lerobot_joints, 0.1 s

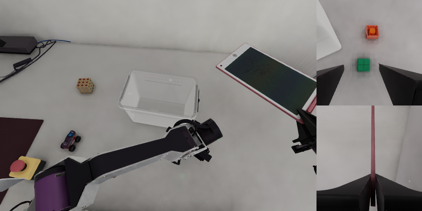R joints -45 77 30 47 -63 90, 332 -405 277, 95 30 0, 0 1 -100, 6. L joints -60 131 101 -39 -11 -25, 290 -140 69, 34 -21 -91, -54 -84 0, 64. Camera 107 -37 635, 51 5 -86, 9 -100 0
{"right_j1.pos": -45.4, "right_j2.pos": 76.9, "right_j3.pos": 30.3, "right_j4.pos": 46.8, "right_j5.pos": -62.7, "right_j6.pos": 90.2, "right_grip.pos": 7, "left_j1.pos": -59.9, "left_j2.pos": 130.9, "left_j3.pos": 101.1, "left_j4.pos": -39.3, "left_j5.pos": -10.6, "left_j6.pos": -24.5, "left_grip.pos": 71}

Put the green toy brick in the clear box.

{"right_j1.pos": -45.4, "right_j2.pos": 76.9, "right_j3.pos": 30.3, "right_j4.pos": 46.8, "right_j5.pos": -62.8, "right_j6.pos": 90.2, "right_grip.pos": 0, "left_j1.pos": -59.9, "left_j2.pos": 131.2, "left_j3.pos": 101.0, "left_j4.pos": -39.0, "left_j5.pos": -10.8, "left_j6.pos": -24.7, "left_grip.pos": 72}
